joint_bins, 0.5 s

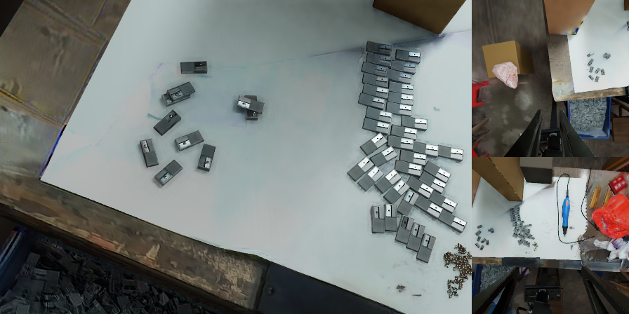R joints -12 77 98 -84 -5 -11, 274 -354 313, 46 -1 -89, -1 -100 1, 93. L joints -14 80 91 -80 -4 -1, 286 254 263, 36 -1 -93, -19 -98 -6, 26. Camera 1 -1 699, 41 -2 -91, 29 -95 15

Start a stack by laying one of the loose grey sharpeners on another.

128 128 128 128 128 128 255 98 148 126 134 124 117 71
